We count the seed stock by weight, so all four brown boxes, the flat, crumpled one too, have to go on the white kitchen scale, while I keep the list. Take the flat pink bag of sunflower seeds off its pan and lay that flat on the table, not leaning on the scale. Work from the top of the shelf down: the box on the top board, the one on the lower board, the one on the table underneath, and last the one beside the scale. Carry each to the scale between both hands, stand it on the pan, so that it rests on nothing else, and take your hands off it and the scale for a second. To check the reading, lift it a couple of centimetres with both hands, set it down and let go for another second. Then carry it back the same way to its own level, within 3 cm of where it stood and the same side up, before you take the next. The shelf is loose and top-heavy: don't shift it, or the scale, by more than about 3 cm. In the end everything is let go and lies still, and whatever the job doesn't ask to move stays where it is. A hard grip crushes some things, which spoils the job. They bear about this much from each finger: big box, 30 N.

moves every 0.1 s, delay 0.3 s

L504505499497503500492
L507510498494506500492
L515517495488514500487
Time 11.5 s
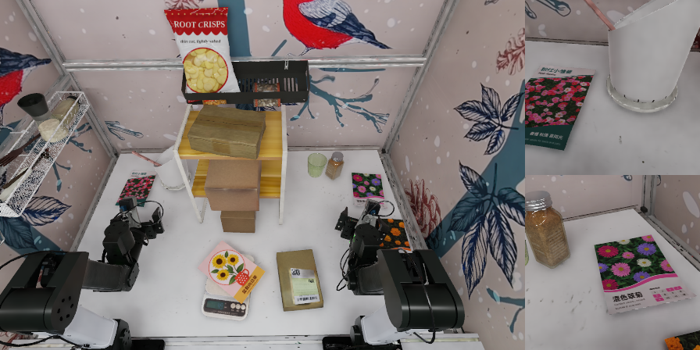C550 R575691372529524593595509469092 L403692376488522597599495513092

L523521492483521500491
L529520486481527498487
L533519482480530496491
L535518476479530493488
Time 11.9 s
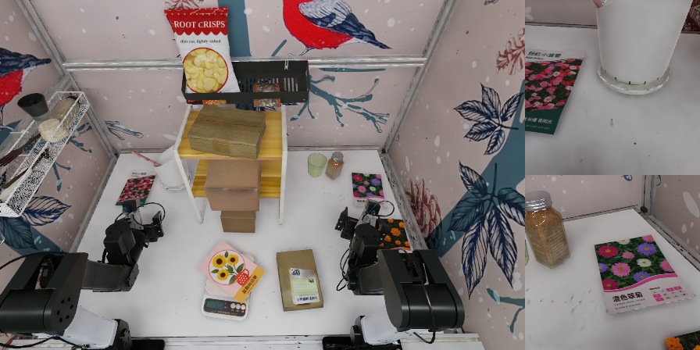C550 R575691372529524593595509469092 L405696374495530595600495507079

L535516472479530491492
L534513469478529488488
L532510466478528485492
L532508463477526482490
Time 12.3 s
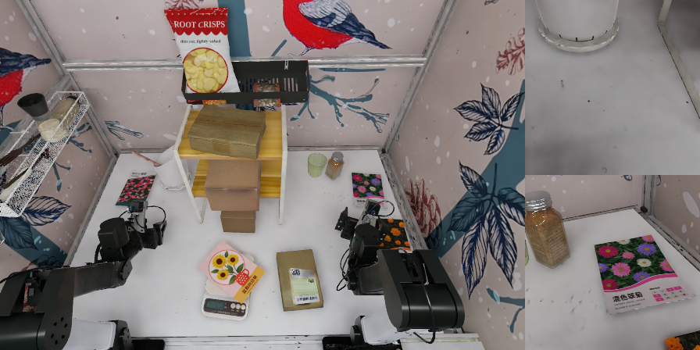C550 R575691372529524593595509469092 L413701370519546586598489484063

L532505460477524479493
L533503457475521476493
L532502456473519473500
L531501454469516469500
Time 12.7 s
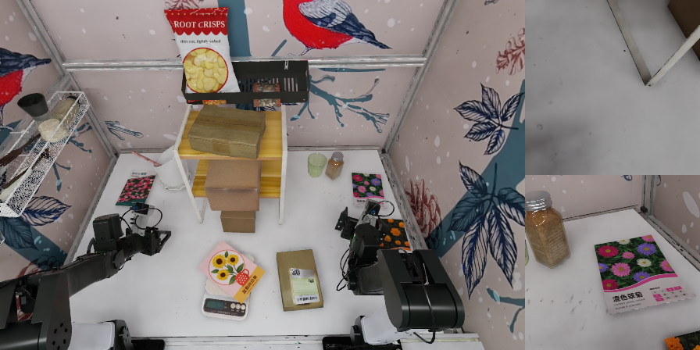C550 R575691372529524593595509469092 L420704362544558568590471467049

L530498453467513467500
L530494451464509464500
L530491450461506463500
L525491455462503466500
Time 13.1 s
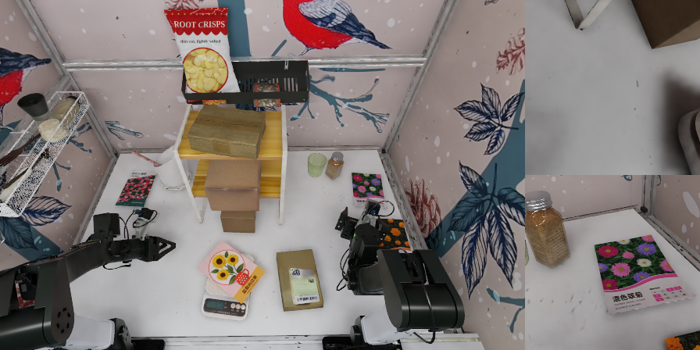C550 R575691372529524593595509469092 L427706351567560543574442466044

L521491461464500470500
L514492473474499479500
L509493483482498485500
L505492492491498490500
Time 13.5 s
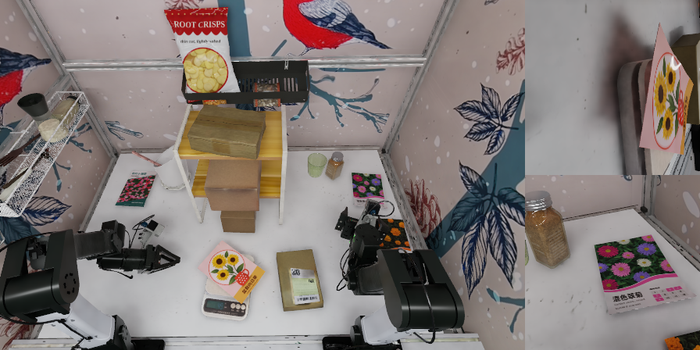C550 R575691372529524593595509469092 L434708338585549518552415490044

L503491497495498493500
L502490499497498494500
L502491499497498494500
L502491499497498494500
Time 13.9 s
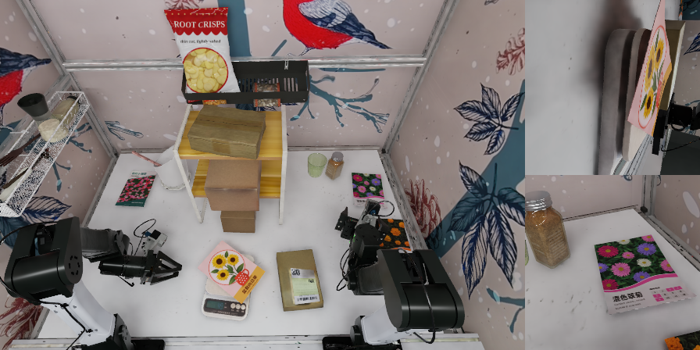C550 R575691372529524593595509469092 L436709333590543510542410505044

L502491499497499494500
L502493499497499495500
L502495499498499497500
L501497498
L501499498
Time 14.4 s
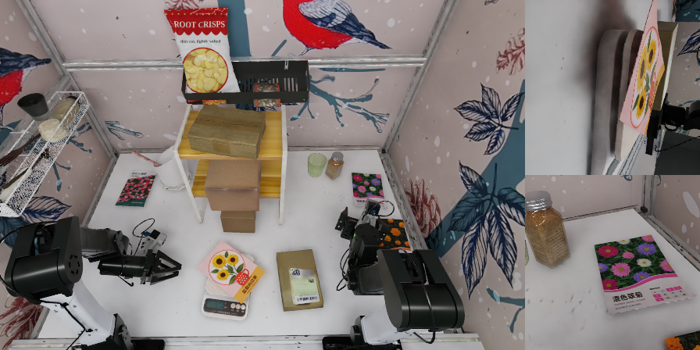C550 R575691372529524593595509469092 L437707333591540511540408507044

hold
hold
hold
hold
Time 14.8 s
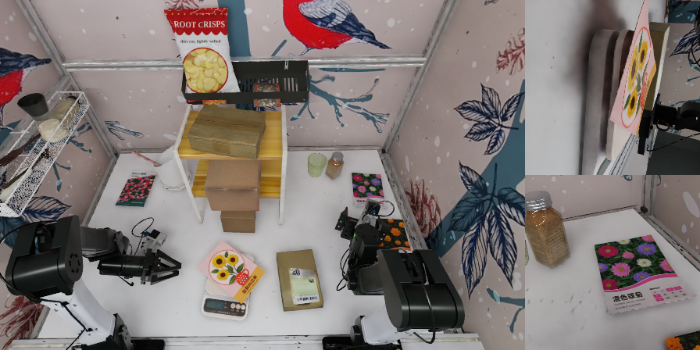C550 R575691372529524593595509469092 L437706333592538511537408508044

hold
hold
hold
hold
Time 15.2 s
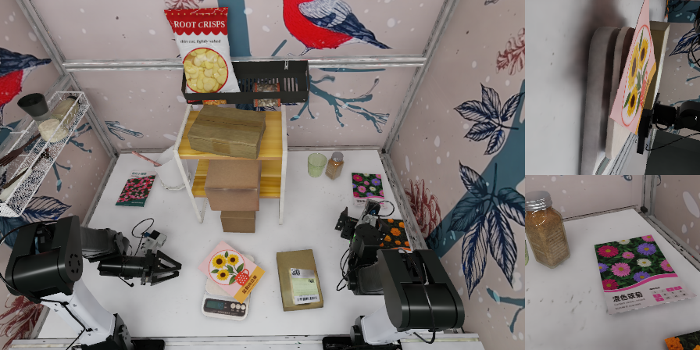C550 R575691372529524593595509469092 L437706332592538511537408509044

hold
hold
L501502503
L503503506500499500500
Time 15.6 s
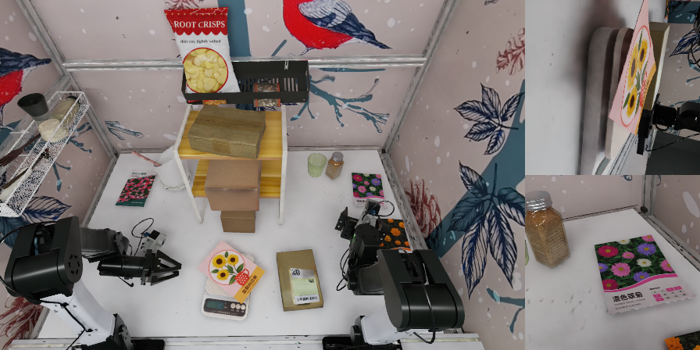C550 R575691372529524593595509469092 L437706332592538511537408509044

L509505509500498500500
L515506512501497500500
L520505512
L521503514502498499500
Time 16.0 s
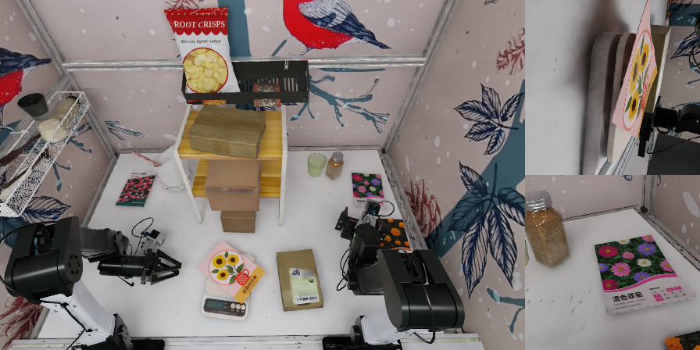C550 R575691372529524593595509469092 L437707333591539512538408509044

L521502515502498498500
L521501514502498498500
L521499513502497498500
L521497514503497499500
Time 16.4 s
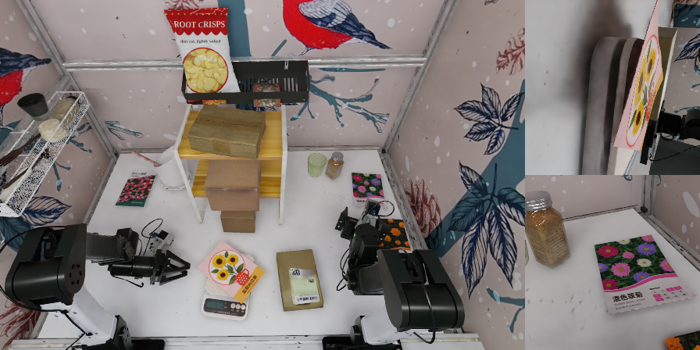C550 R575691372529524593595509469092 L443709334591540512539408510044

L521497513503498499500
L520497513504498500500
L515500508503499500500
L510502503502500501500
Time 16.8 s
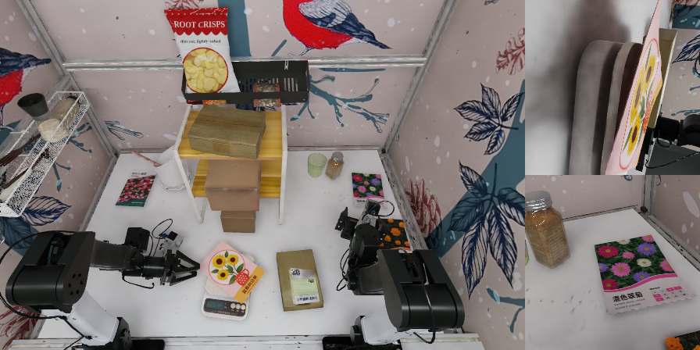C550 R575691372529524593595509469092 L450710334592538511537408512044

L505501505503500502500
L503501505503500502500
L501502506503500502460
L501502506504500502460
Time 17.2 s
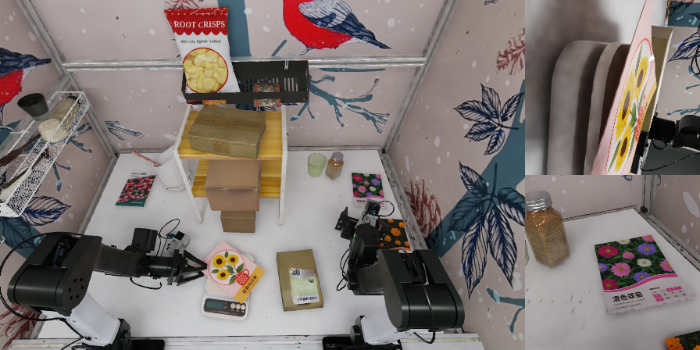C550 R575691372529524593595509469092 L455710334592537510536407512044

L501502506504500502478
L500502506504500502500
L500503505503499503500
L499504504502499503500
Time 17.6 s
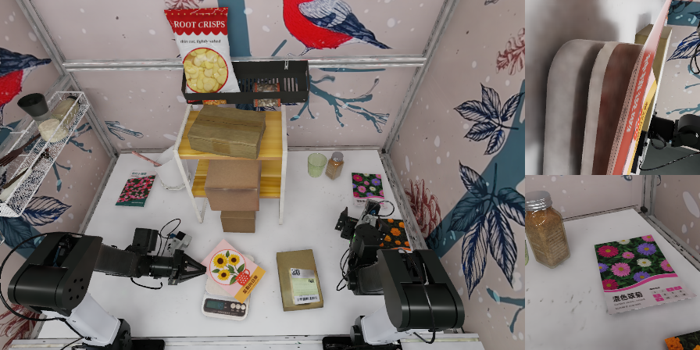C550 R575691372529524593595509469092 L456709334592537510536407512005

L498498501499499501497
L498493497497500500497
L497481495495500497497
L496471493495500494497
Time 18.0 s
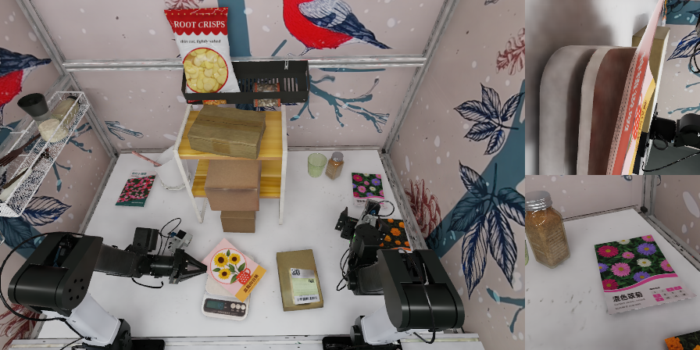C550 R575691372529524593595509469092 L456709334593536510536407509004

L495463494497500492497
L495458496498501490498
L497462499501501491498
L498467502503501492498
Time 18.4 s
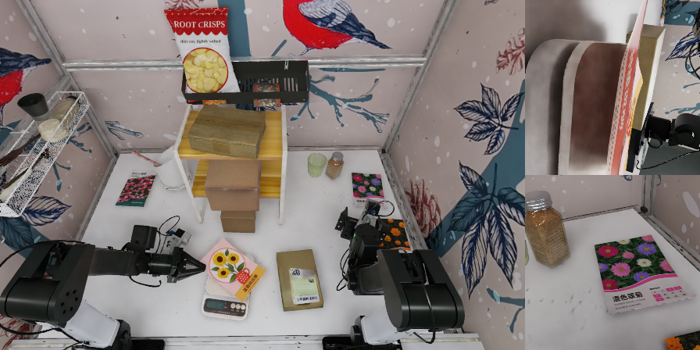C550 R575691372529524593595509469092 L455705334592537510536407511003

L499477499502502493498
L500483499501502493498
L501487498501502493498
L501488498501502493499
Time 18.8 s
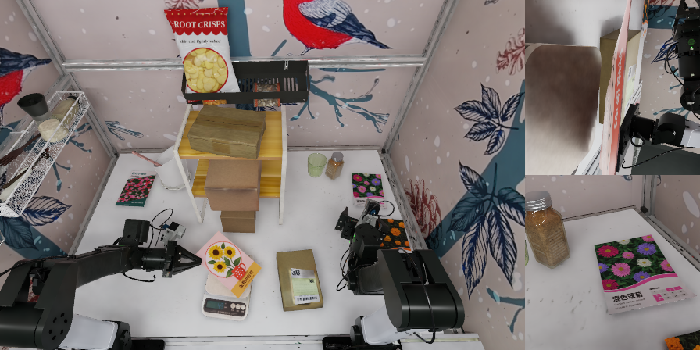C550 R575691372529524593595509469092 L454697335593534513533406510003

L501488498501502494499
L501488498501502494499
L501490498501502494499
L501491499501501496499
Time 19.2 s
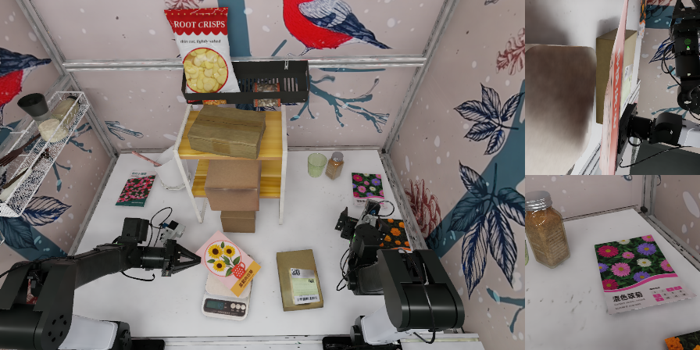C550 R575691372529524593595509469092 L454695335593534512533406510002

L500494500501501497499
L500496501
hold
hold
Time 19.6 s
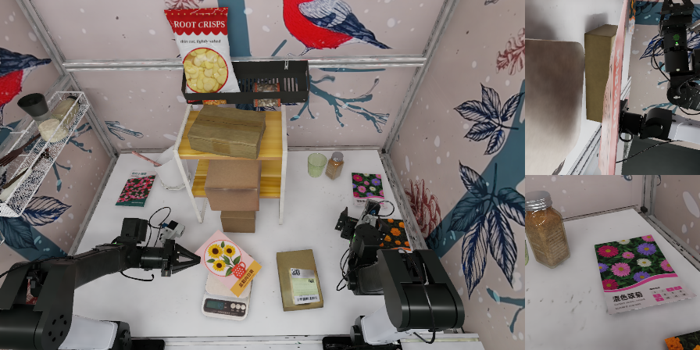C550 R575691372529524593595509469092 L454693335595529511528405509002

L500502499
L500502500
L500502500
L500502500
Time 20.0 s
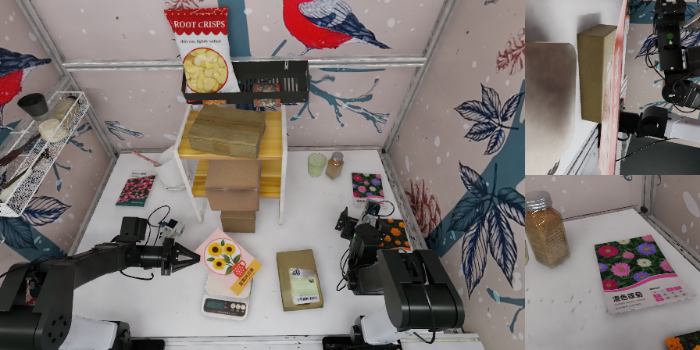C550 R575691372529524593595509469092 L454692335595528511527404508002

L500502500
L500502500
L500502500
L500502500
L497502498
L494502495499499501499
L486502492499497501499
L481501488499496500499
L476499487501495500499
L475495485502495499499
L474493486503495499499
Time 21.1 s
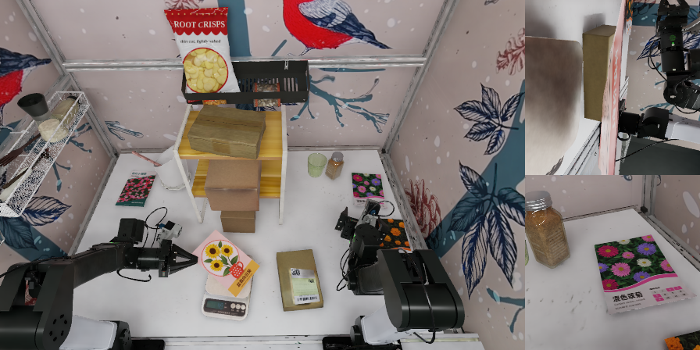C550 R575691372529524593595509469092 L451693334595529513528404510002

L475492486503496499499
L475494485502496498499
L474495483502496498499
L469497482502495499499
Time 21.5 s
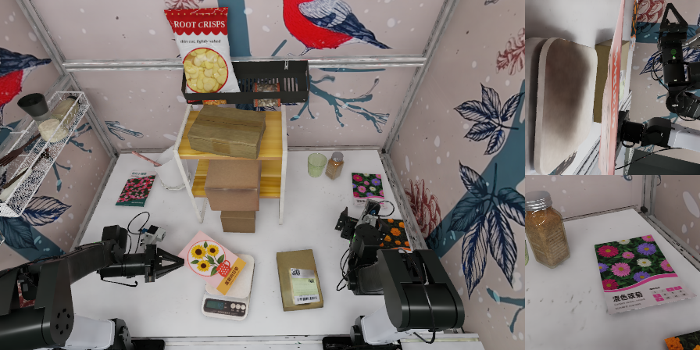C550 R575691372529524593595509469092 L441693333593530523528405511002

L465499480502495500499
L460505480501493501499
L457510480500493501499
L461518483499493502499
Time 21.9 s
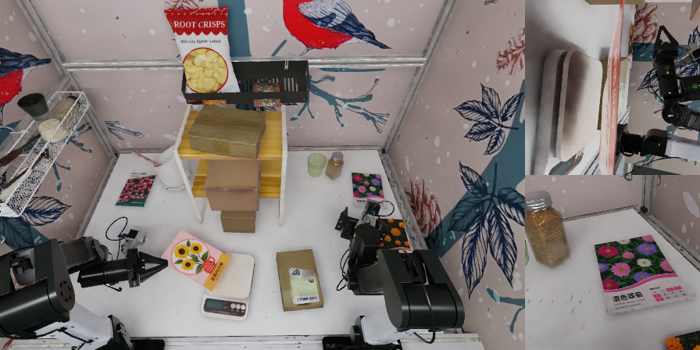C550 R575691372529524593595509469092 L430693332590528534526404511002

L466525487499494502499
L480528490498497500499
L488530493498498499499
L496527493494500502514
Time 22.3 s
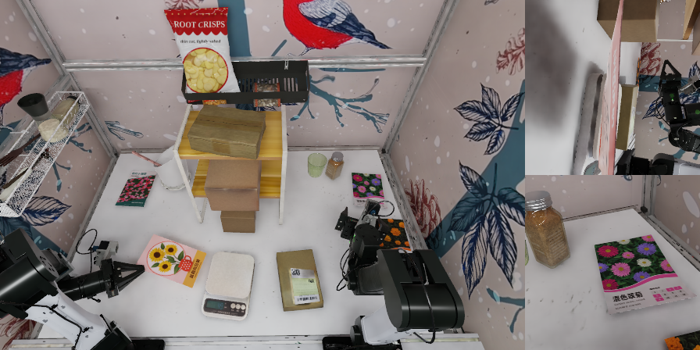C550 R575691372529524593595509469092 L413698330582529549525404514002

L498523493489500505508
L498521492485500510522
L498522491482499514514
L499518489483500515509
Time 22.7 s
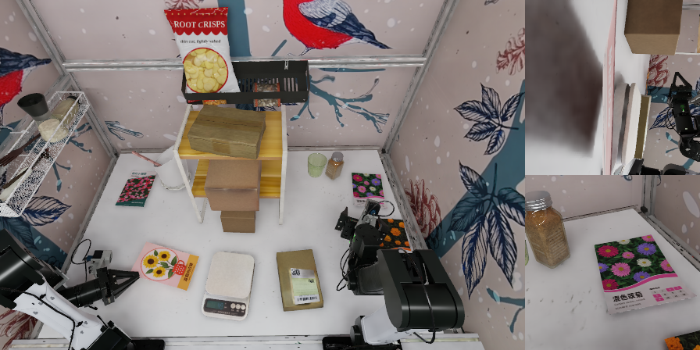C550 R575691372529524593595509469092 L407708329580531552526405516008

L501515488485502513500
L498505478489506506500
L493497468493509500500
R499500500 L485494470495506498500
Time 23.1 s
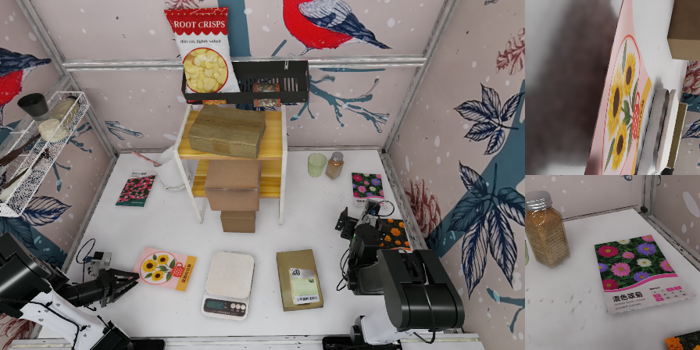C550 R575691372529524593595509469092 L405713329573548550540412526025

L482493475496504497500
R493498499499498500487 L496485490498506497500
R488497499498496501487 L506477502499507498500
R475488499497492501479 L516462518502511500493
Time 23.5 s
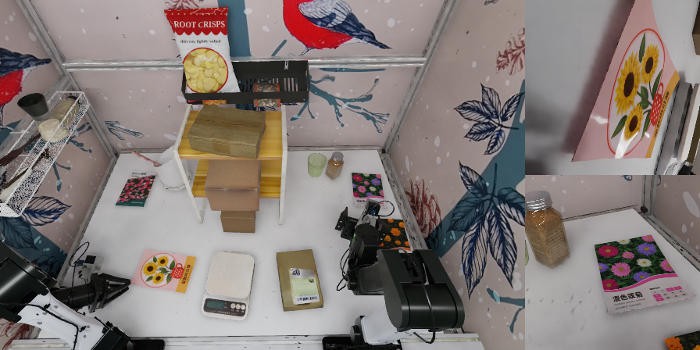C550 R575691372529524593595509469092 L398714324569554547547416528025

R466482499497488501486 L520449529504514503493
R455473501498484502480 L521438540507514506492
R450468503498482502487 L523435544508512506500
R446466503497480502481 L526436543509510506494
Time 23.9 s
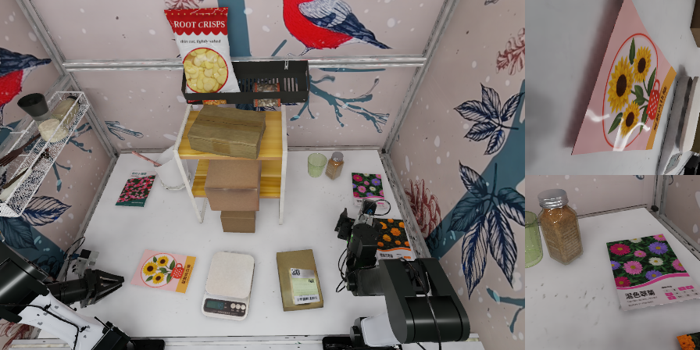C550 R570689371523524594596508474069 L396709327570557543554418520021

R444465501496480503488 L527438543510509506500
R445465498494480503483 L528438542511508506500
R445465496492480503489 L527438543513508507500
R447464494491481502483 L527436544516507508500
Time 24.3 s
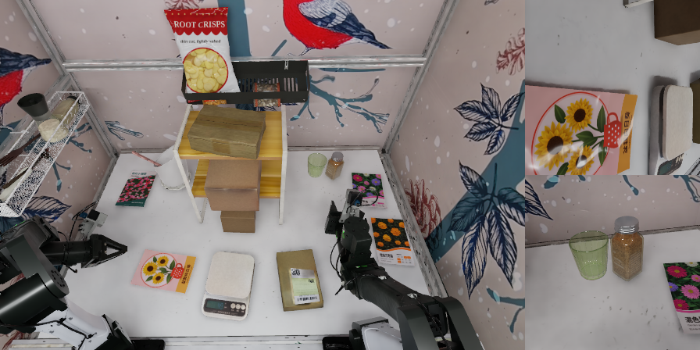C550 R554676372504521598599511493045 L400690344568562539568427496013

R500500500500500500489 L500500500500500500500
R500500500500500500494 L500500500500500500500
R508508500 L501494508505503504500
R496490502 L502490509506504504500
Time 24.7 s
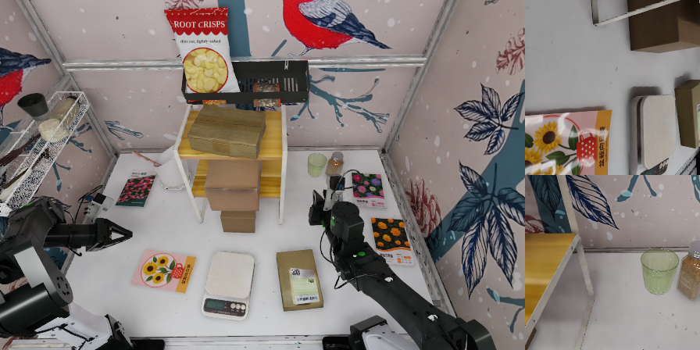C550 R537663372483523596598514514024 L405684347570561537567426496012

R497485503503500501500 L502497500
R499486503503500501500 L503497498
R499487503503500501500 L503497498
R499487503 L503497498
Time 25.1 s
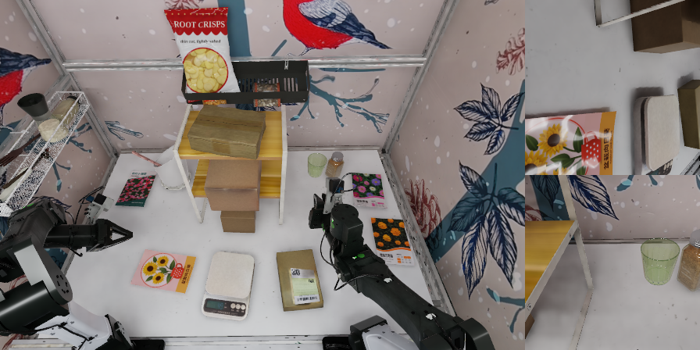C550 R538667371485526595598513512021 L404684349570561538568427493012

R499489502 L502497498
R500493501 L502497498
R500497500 L502497498
L502498498
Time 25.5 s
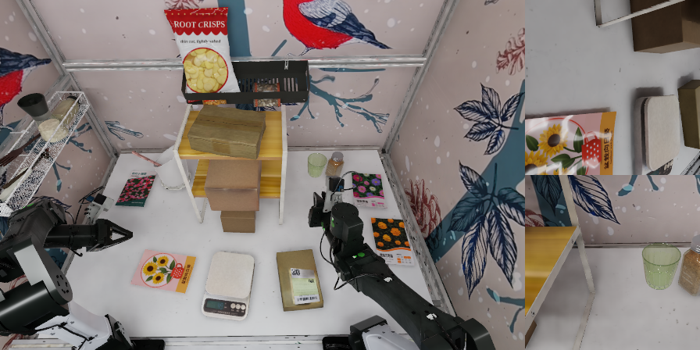C550 R538665372484524596598514513021 L404684349570561538568427493012

L502499498
L501500498
hold
hold
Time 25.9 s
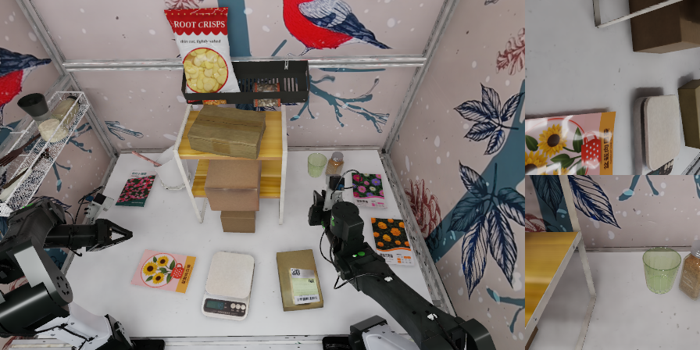C550 R538664372484523596598514513021 L404683348569561538568427492012

hold
hold
hold
L505501503500499500500
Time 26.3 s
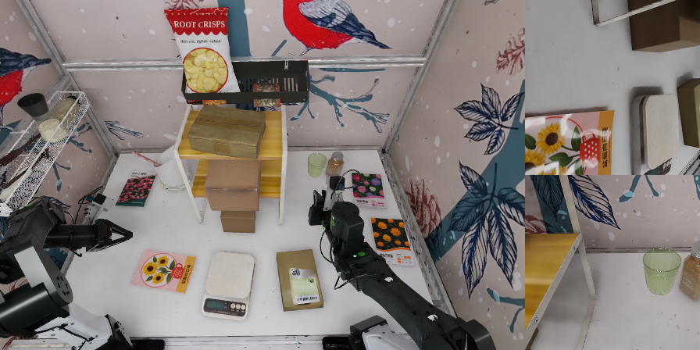C550 R538664372484523596598514513021 L405683348570561538568427492012

L511501507500497500500
R500499501499500501500 L522498512500496500500
R499499501498500501500 L531495517501496500500
R496492504495500504493 L533483523505499501500
R493487506492500506493 L531473527508501502500
R489476510490500509492 L524458536512503504500
R485473512487499510495 L517444544516504506500
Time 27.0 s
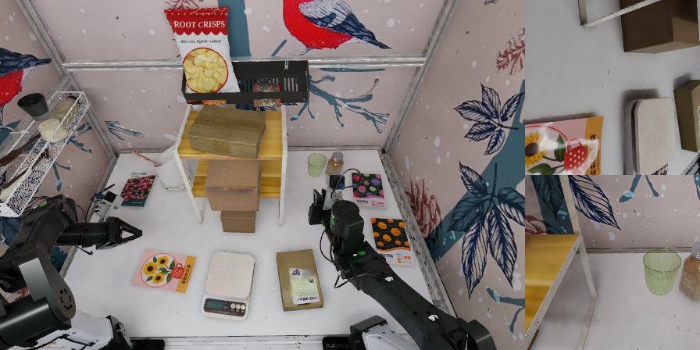C550 R538663372484524596598514513019 L413682350569562537569428491012

R483471513485499511495 L513434552521504508495
R482471513484499512500 L512435553521503508495
R481472512484498513500 L512441553520502508500
R480473512484498513500 L512444554519500507500
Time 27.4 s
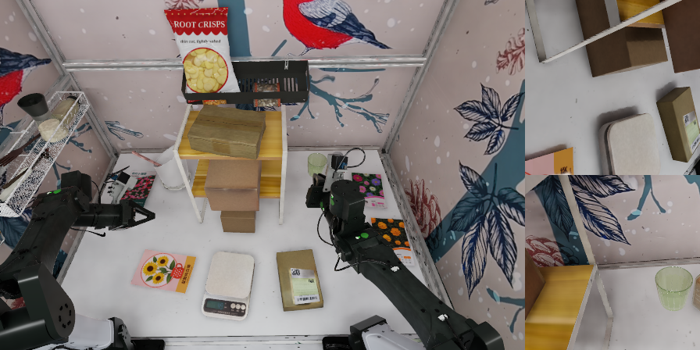C550 R535648377483524595596524511009 L423668358570559540571433477010

R478477512484497511500 L512442554519498506500
R475479513484496509500 L512439555520497505500
R475487512486495506500 L512446551519496504500
R475493512488495503500 L511454547517497503500
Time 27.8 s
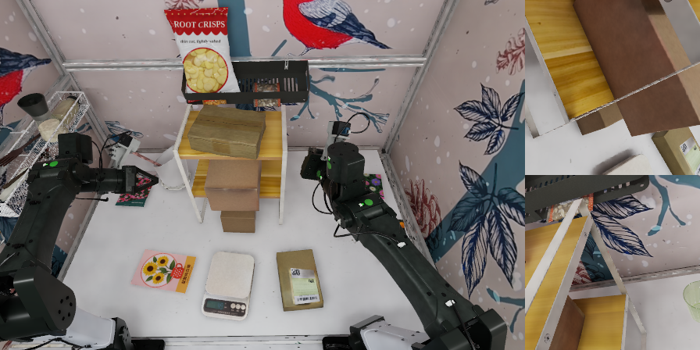C550 R529629382479528594592538510006 L428647372569554549572445459004

R479501510491495501500 L509471536512497502500
R482503509494496500500 L506482530509498502500
R489509506495497500500 L502492521506497502500
R493511504496498500500 L500495518504497501500
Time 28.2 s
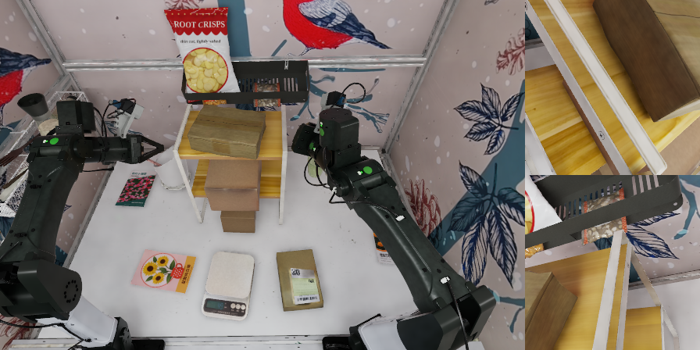C550 R522617386473532591589545510006 L434629384568546557573455448004

R495512504496498500500 L498496516504497501500
R495511504496498500500 L498496516504497501500
R495510504497498500500 L498497515504497501500
R496510504497498500500 L498497515504497501500
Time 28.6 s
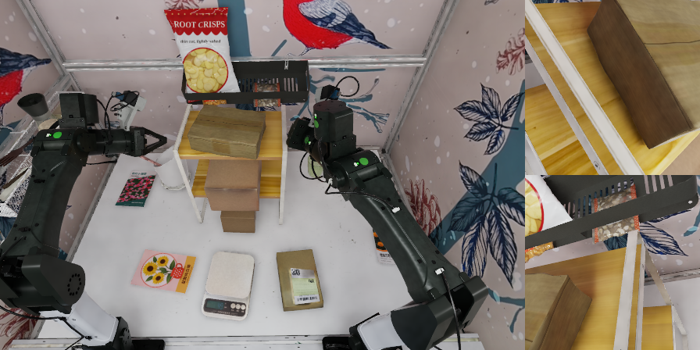C550 R519616387471533590588546511006 L435627386569545558573457447004

R497509504 L498497513504498501500
R498507502 L499497509503498501500
R498504501 L499497505
L500498502
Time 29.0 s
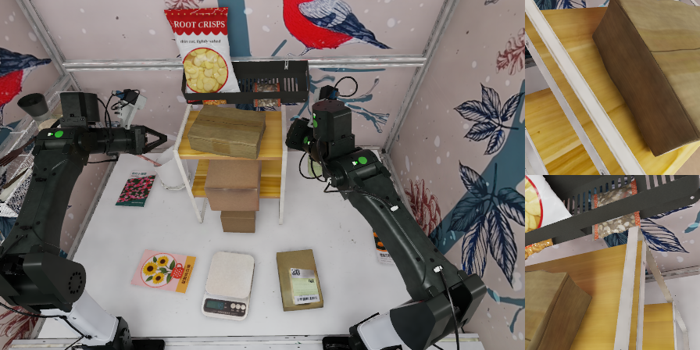C550 R519617388471535589588546511006 L435627389568544559574458447004

hold
hold
hold
hold
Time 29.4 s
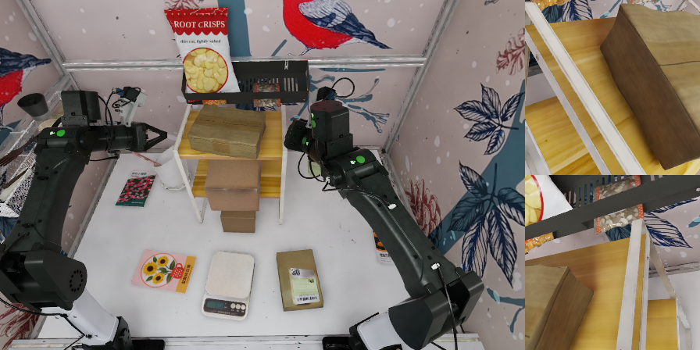C550 R518618388469536588588546512006 L435626391566543561575460447004

R496507501497500499500 L503497504502501501500
R492512501493499498500 L505493509504501501500
R481521505487496496494 L517493520508505505496
R471525507483494495494 L527495530512508508500
R466522509485493495500 L534503531511510508500
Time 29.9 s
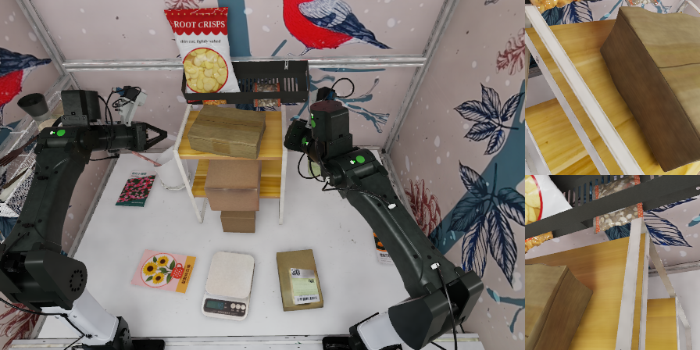C550 R517619388469537587588546511006 L435626391566543561575460447004

R467520508487493495500 L534511527507509506500
R475514506492495496500 L525511519504506504500
R482507504496496498500 L519507514503504503500
R485502502498498499500 L515501507503502502500
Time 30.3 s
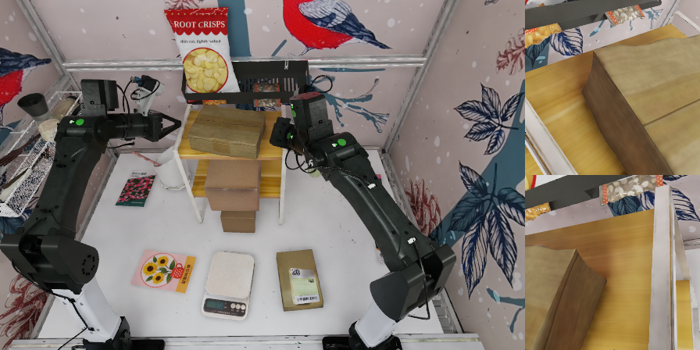C550 R508625393466550580589544510000 L445624399570540559571469437000

R484498502500498500500 L515499502503502501500
R481496502 L516499498
R481498502501498501500 L518501496501503500500
R483498501 L517501494500504499500
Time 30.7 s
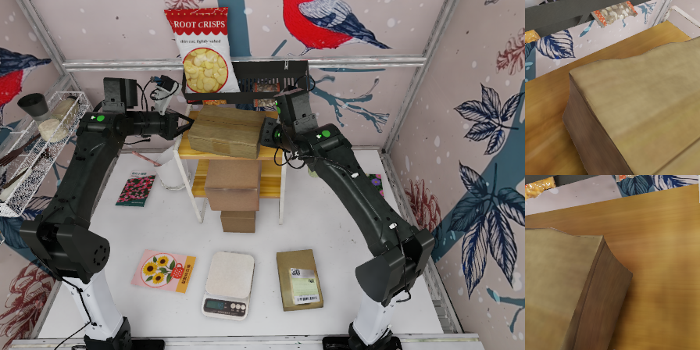C550 R502628395464555576590542512000 L452627403571541557569472433000

R483498500501497502500 L517501492499505498500
R483498499501496502500 L517501490499506498500
R483498499501496502500 L517501490498506498500
R484498498501496503500 L517501489498507498500
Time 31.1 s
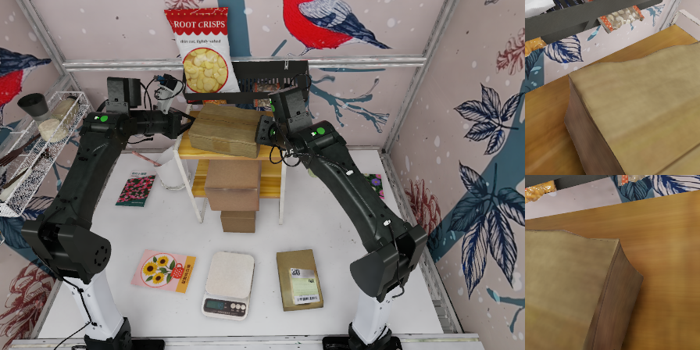C550 R501627396467555576591541510000 L453627405569541560572475435000

R484498498501495503500 L517501489498507498500
R484498499501495503500 L516501489498507498500
R485498499501495503500 L516501490499507498500
R484496495500495503500 L516499485497507497500
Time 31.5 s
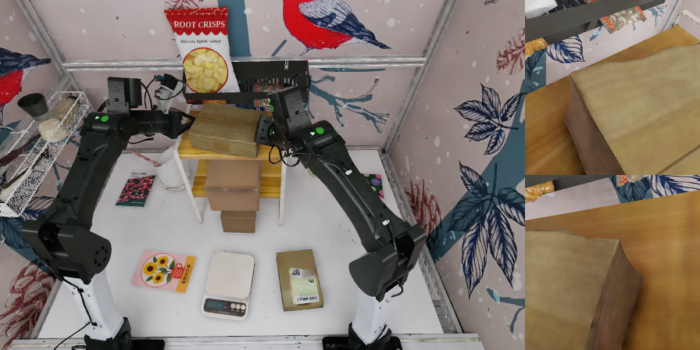C550 R500627396468556577591540509000 L453627405568542560572475436000

R483494492499494503500 L518497481496508497500
R481487479499494504500 L517489467496510497500
R480479466500493506500 L516481452497511497500
R481474452501493506500 L512476439497510497500
R483470442502492507500 L510472430499510497500
